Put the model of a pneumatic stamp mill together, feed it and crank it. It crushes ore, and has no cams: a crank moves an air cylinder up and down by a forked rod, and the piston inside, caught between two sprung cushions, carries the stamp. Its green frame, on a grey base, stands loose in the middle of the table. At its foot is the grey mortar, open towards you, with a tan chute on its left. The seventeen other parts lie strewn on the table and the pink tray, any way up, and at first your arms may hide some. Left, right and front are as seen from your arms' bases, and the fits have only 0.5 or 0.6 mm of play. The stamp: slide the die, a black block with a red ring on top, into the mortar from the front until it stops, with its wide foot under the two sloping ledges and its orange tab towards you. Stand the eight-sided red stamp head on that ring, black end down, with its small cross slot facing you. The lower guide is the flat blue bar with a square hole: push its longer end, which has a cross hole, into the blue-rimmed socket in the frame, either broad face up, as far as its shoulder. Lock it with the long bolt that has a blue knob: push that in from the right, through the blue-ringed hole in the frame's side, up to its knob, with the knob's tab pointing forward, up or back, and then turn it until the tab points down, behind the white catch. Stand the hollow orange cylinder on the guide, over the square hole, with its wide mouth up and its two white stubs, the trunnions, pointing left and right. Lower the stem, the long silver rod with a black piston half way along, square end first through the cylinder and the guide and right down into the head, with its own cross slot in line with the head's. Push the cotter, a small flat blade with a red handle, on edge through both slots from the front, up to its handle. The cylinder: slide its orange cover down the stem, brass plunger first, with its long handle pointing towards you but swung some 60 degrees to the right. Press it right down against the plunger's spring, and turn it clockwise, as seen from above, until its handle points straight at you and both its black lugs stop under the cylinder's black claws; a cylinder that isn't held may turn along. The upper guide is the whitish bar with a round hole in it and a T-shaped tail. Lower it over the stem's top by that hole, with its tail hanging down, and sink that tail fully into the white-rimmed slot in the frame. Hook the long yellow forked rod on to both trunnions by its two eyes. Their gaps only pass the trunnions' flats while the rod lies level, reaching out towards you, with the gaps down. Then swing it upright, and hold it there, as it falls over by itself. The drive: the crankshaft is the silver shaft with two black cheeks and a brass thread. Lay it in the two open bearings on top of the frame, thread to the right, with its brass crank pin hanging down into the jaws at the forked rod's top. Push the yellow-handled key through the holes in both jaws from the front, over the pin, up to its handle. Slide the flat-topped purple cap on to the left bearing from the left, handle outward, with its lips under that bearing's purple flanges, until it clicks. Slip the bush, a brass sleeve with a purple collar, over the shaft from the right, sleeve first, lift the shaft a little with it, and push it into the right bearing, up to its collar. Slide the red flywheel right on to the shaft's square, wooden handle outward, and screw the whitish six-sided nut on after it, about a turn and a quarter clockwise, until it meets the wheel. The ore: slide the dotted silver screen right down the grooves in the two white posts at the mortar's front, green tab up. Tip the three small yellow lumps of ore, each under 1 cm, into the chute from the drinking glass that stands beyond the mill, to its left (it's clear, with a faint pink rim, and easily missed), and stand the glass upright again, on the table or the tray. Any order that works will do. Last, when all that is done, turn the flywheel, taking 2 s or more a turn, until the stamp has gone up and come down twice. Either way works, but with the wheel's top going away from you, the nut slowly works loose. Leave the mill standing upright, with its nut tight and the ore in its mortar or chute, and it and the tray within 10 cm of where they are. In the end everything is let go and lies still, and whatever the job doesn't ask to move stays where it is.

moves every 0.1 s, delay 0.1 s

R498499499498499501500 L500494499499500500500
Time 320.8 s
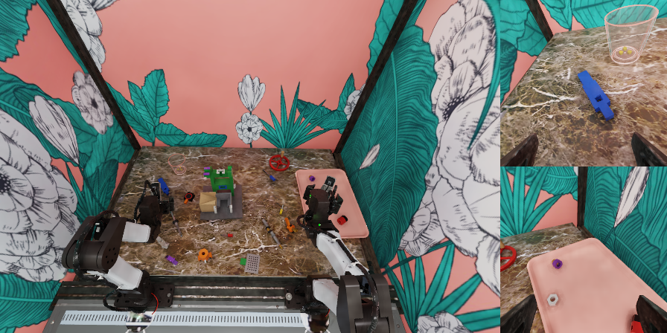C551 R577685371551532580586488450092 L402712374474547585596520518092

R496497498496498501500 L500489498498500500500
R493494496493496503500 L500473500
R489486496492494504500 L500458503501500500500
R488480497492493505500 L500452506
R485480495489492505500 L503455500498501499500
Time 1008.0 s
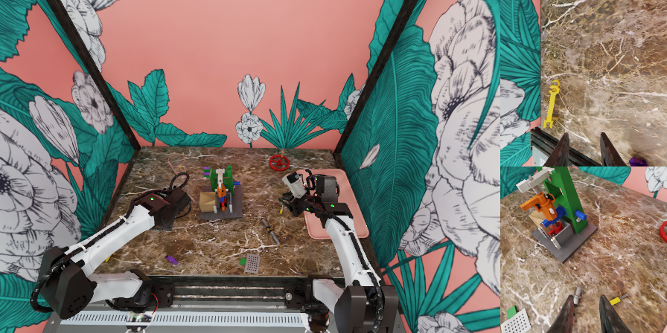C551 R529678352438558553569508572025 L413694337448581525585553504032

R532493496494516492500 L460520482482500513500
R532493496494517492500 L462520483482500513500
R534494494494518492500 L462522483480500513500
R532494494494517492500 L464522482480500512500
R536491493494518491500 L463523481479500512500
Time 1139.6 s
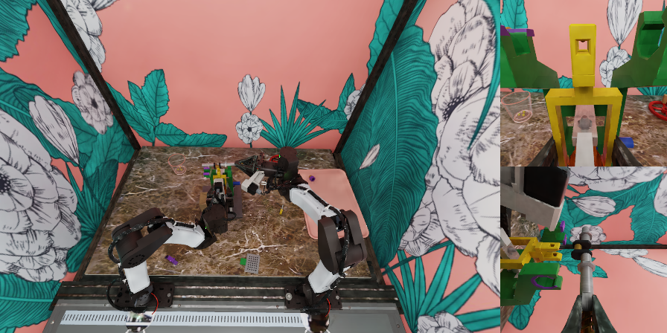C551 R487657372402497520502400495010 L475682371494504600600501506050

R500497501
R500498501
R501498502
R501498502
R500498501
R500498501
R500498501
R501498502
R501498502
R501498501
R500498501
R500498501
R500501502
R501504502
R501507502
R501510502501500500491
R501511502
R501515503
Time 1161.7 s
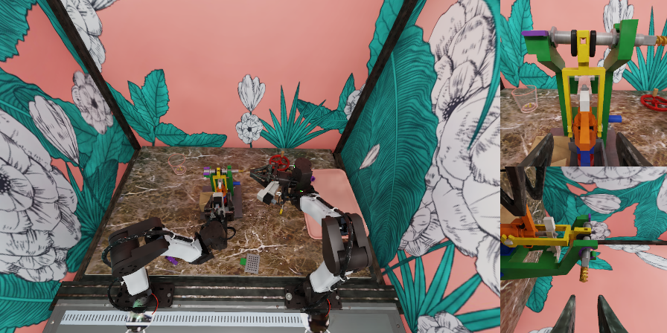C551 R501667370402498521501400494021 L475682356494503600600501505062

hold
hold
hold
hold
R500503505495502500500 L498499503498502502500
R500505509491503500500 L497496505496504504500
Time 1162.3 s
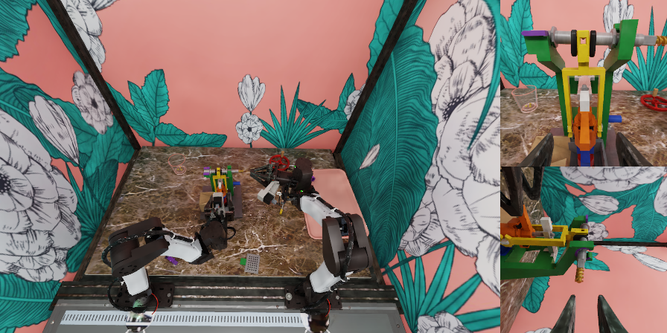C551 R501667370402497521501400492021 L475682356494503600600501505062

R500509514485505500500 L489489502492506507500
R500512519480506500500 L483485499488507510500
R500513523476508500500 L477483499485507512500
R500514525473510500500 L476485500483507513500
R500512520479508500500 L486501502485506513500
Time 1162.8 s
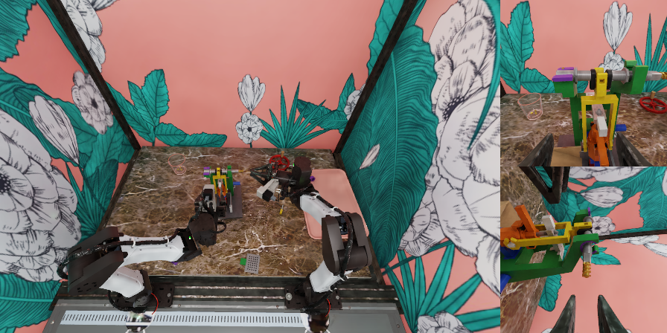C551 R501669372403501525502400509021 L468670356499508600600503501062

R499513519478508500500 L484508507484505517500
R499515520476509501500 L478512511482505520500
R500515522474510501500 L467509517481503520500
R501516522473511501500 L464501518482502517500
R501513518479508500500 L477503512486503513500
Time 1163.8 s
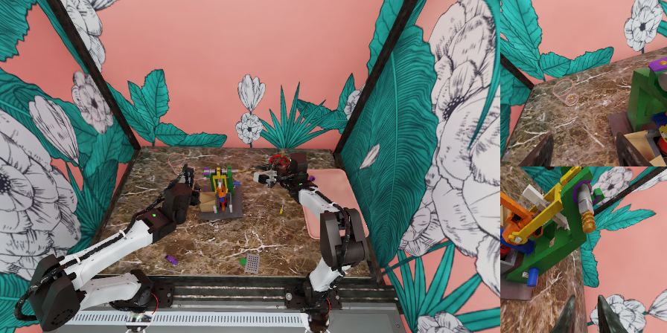C551 R502676380410515541511417555021 L444669365492539592595532495062

R500511513483507500500 L476497504489502505500
R501511512483508500500 L470496501488501504500
R501513511483508500500 L469497497487502503500
R501514511482508500500 L462496496485502503500
R500510510487506500500 L473496497489502502500
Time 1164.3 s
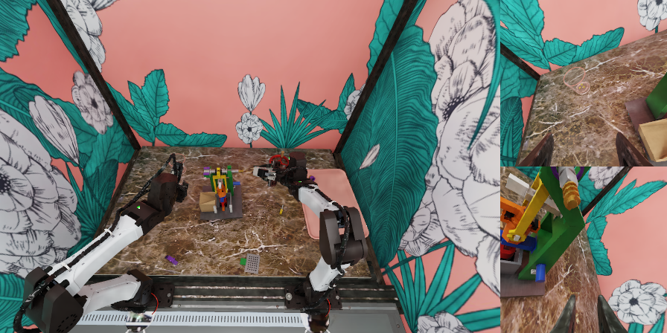C551 R504678383414523545517429569021 L431669367488551585593536492062

R500510509487506500500 L476498491488503500500
R500510509486507501500 L475501485486503499500
R501511510484508501500 L466498482484502498500
R500509509488506500500 L475495486488502498500
R500509509487506500500 L481497480488503496500
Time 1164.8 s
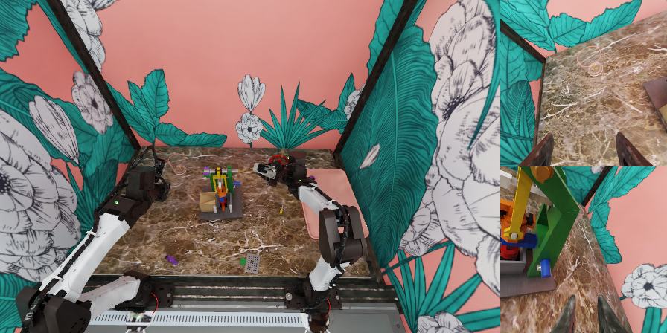C551 R505681385417529548524441577021 L416668364485564576593535490062

R501510509486507500500 L482500474486503495500
R501512509485508500500 L475499468484502493500
R500510507488506500500 L482496476489501494500
R502512507485508500500 L490499472488503490500
R503514508482510500500 L495504466486504485500
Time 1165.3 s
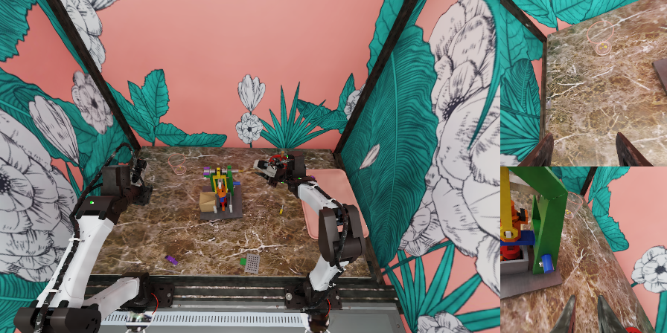C551 R506684386421536549530453583021 L406667356487574566595528487062

R505516509479512500500 L499515468484503481500
R506518509477514500500 L509524474484503480500
R507521507476515500500 L520529483485505480500
R508522506475515500500 L522530488487505481500
R508522504475516500500 L517526492489503485500
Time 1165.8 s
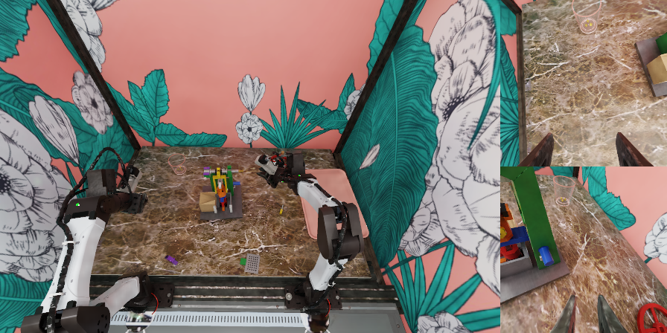C551 R508688388428547551544474586021 L404671348502584554598508483062

R508521504475516499500 L513519494492501488500
R509521502475517499500 L509509499496501492500
R509521501476517498500 L506505502498500494500
R510522499476517498500 L504505502498500496500
R510522497476518497500 L502504503498499497500
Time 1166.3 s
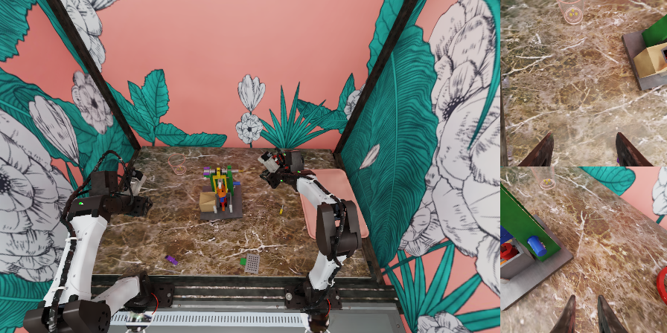C551 R512694390439562549561497579021 L407675346511586550598499480062

R511521496476518497500 L502504503498499497500
R511520495477518497500 L500505503498499497500
R511520494477518496500 L500503503
R511520492477518496500 L500502504499499498500
R512519491478519495500 L501501504
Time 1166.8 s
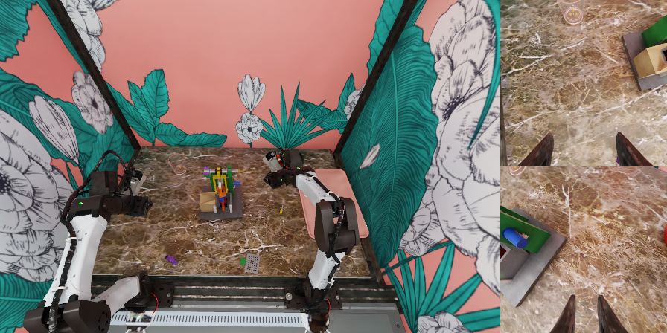C551 R516699389451576543577515562021 L407675346511586550598499480062

R513519489478519494500 L500499504500500498500
R513517488478519494500 L499498504
R513517487478519493500 L500497505501500499500
R513516485479519493500 L501495505
R514516483479520492500 L500494505
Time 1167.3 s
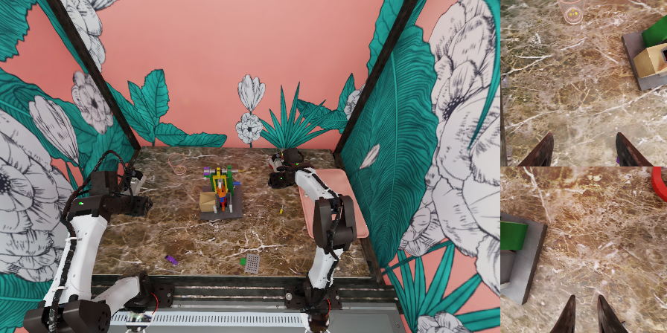C551 R522704387465587534590523536021 L407675346511586550598499480062

R515514481479520491500 L499493505502500499500
R515513481480520490500 L499491505
R516511480480520489500 L500490506503500499500
R517511478481520489500 L500489506504500500500
R518509477481520488500 L500490506503500500500
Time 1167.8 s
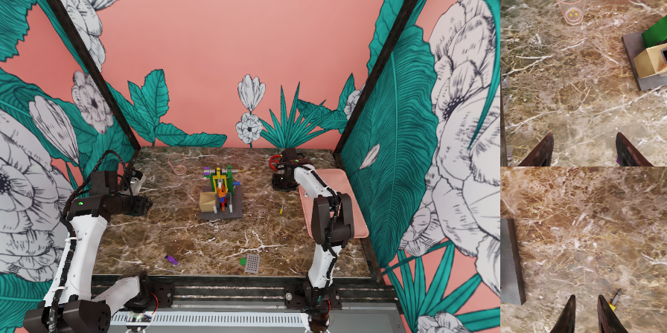C551 R529708384480595522598519506021 L407674346511586550598499480062

R518508475481520487500 L499490505503500500500
R518506477482518487500 L499491506503500499500
R517506477483517487500 L499491506503500499500
R515508478485514488500 L499491506503500500500
R512510480487512489500 L500490506503500500500
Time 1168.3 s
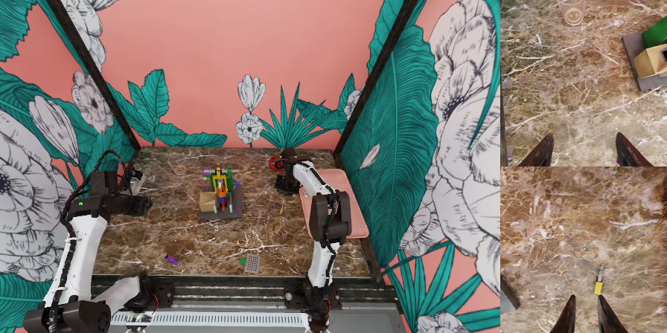C551 R536710379494599508598507479021 L407674346511586550598499480062

R508513484490507492500 L500491506503500500500
R504514489493503494500 L499491505503500499500
R501515491494500496500 L499491506503500500500
R501518491494499496500 L499491505
R500519491494498496500 L499491506
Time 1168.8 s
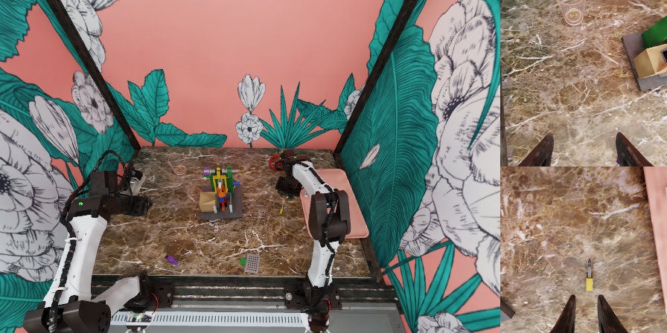C551 R538712377500600503595501470021 L407674346511586550598499480062

R500520492495498497500 L499491506
R499519493495498497500 L499491506
R499516493495497497500 L499491506
R499512494495497497500 L499491506
R499511492495497497500 L499491506
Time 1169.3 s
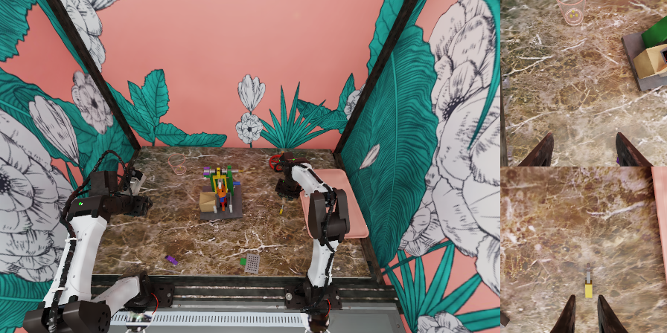C551 R539716377500600503595501469021 L407674346511586550598499480062

R499510492495497497500 L499492505
R499510491495497497500 L499496504
R499509491495497497500 L500499502
R500509491494497497500
R500509491494497497500
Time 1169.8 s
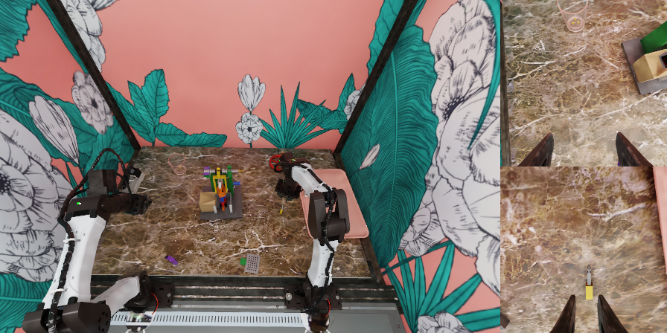C551 R539716377500600503595501469021 L407672347510584553598500480062

R499509491495497497500
R499508492495497497500
R499509492495497497500
R499509491495497497500
R500508491495497497500
R500508491494497497500
R499508491494497497500
R499508491495497497500
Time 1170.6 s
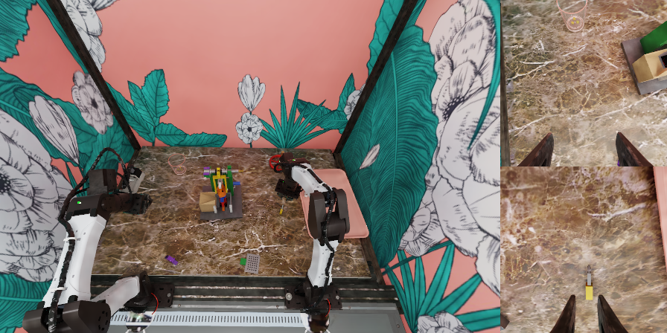C551 R539716377500600503595501469021 L407672348511585552598500480062

R499508492495497497500
R499508492495497497500
R499508492495497497500
R499508492495497497500
R499508491495497497500
R499508491495497497500
R499508491494497497500
R500508491494497497500
R499508491495497497500
R499508492495497497500
R499508492495497497500
R499508492495497497500
R499508492495497497500
R500508491495497497500
R499508491495497497500
R499508491494497497500
R499508491494497497500
R499508491495497497500
R499508492495497497500
R499508492495497497500
R499508492495497497500
R499508492495497497500
R499508491495497497500
R499508491495497497500
R499508491494497497500
R499508491494497497500
R499508491495497497500
R499508492495497497500
R499508492495497497500
R499508492495497497500
R499508492495497497500
R499508492495497497500
R499513491495497497500
R499518491494497497500
R500523492495497497500
R500524493496497497500
R500520495497497498500
R500517496497497498500
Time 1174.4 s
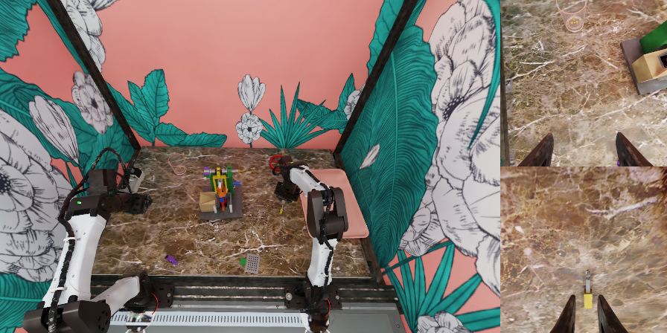C551 R538722376501600501595499470021 L407672348511584552598500480062

R500515497498497498500
R500516496497497498500
R500516495497497498500
R500513495497497498500
R500513495497497498500
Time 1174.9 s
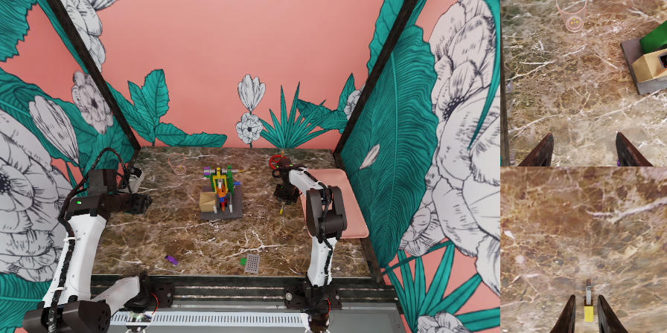C551 R538725376501600501595499470021 L407672348511584552598500480062

R500513495497497498500
R500513495497497498500
R500511494496497498500
R500509494496497498500
R500507494497497498500
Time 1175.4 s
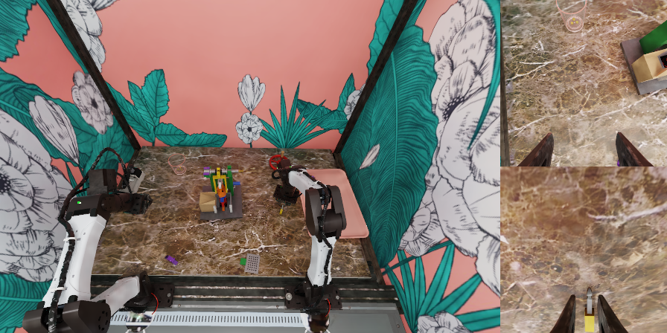C551 R538727376501600501595499470021 L407672348511584552598500480062

R500506494497497498500
R500506494497497498500
R500506494497497498500
R500506493497497498500
R501506493496497498500
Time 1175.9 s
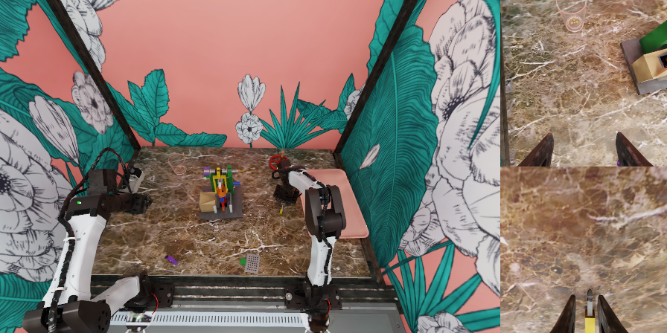C551 R538728376501600502595499470021 L407672348511584552598500480062

R501505493496497498500
R500505494497497498500
R500505493496497498500
R500505493496497498500
R500505493496497498500
R500505494497497498500
R500505494497497498500
R501504494497498498500
R501504494497498498500
R501504494497498498500
R501504494497498498500
R501504494497498499500
R500504494497498499500
R500504494497498499500
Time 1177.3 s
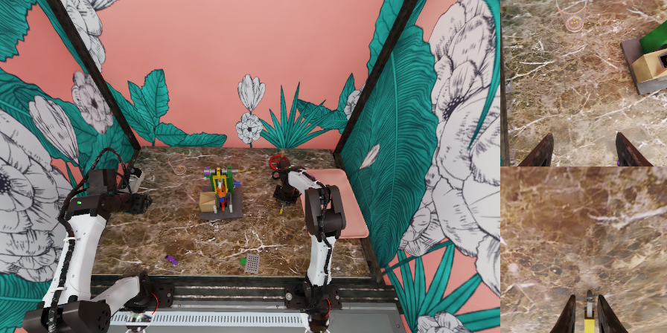C551 R538728376502600502596499471021 L407672348511584552598500480062

R500504494497499499500
R500504494497499499500
R501504494497499499500
R501503494497499499500
R501504494497499499500
R501504494497499499500
R501504494497499499500
R501504494497499499500
R501504494497499499500
R501503495497499499500
R500502496
R500500498
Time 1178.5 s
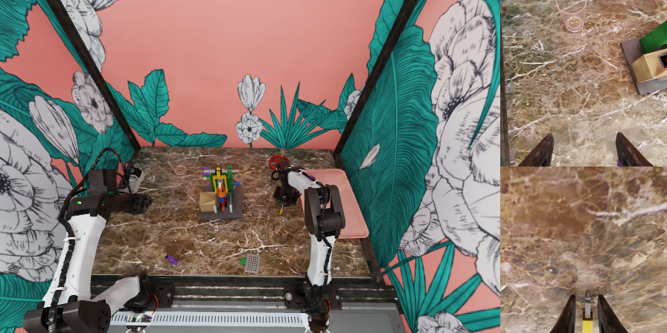C551 R538729375503600499596497472021 L407672348511584552598500480062

hold
hold
hold
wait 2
R500499501500500500479
R499499501501500500478
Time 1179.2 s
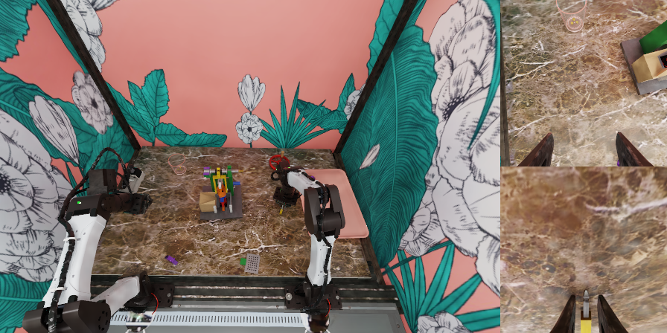C551 R538729374503600498596497472014 L407672348511584552598500480062

R499499501501500500493
hold
hold
R500499502
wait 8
R500493501
R500487501
R500478501
R500470501
R500469502
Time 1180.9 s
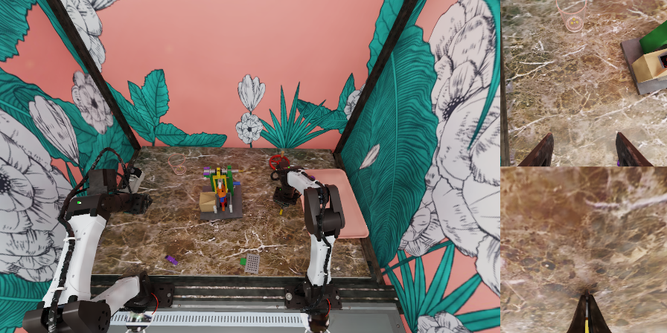C551 R538729374503600497596496472004 L407672348511584552598500480062

R500471502
R500477500
R500482500
R500485501
R500485502
